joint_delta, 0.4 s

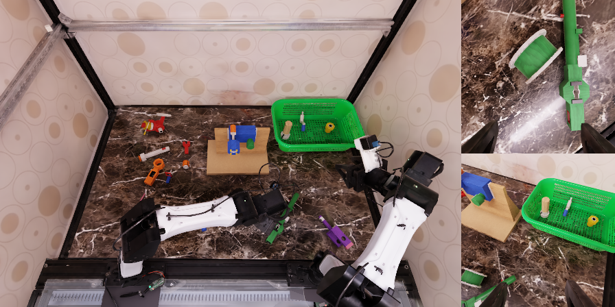R joints -34 64 69 -61 -48 -47, 272 -365 279, 76 34 -56, 40 -92 -1, 53. L joints -72 112 90 -47 -9 -31, 172 -120 101, 26 -29 -92, -64 -77 6, 77. Camera -89 -15 912, 53 0 -85, 0 -100 0

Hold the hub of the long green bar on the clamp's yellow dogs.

R424523463466399386501 L468614656382491426499
